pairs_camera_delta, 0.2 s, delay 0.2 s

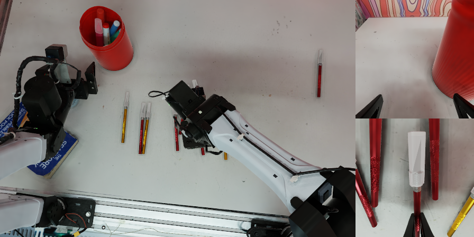R 62 50 727, 2 22 98, 99 -13 1, 7. L -275 -141 726, 6 -79 61, 100 7 0, 93. Camera 746, 0 -18 -98

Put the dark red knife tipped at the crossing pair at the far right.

R: position x=+75 y=-54 z=-44 rotation rx=+1.1 ry=+0.2 rz=+3.4 grip=-7 | L: position x=+0 y=+0 z=+0
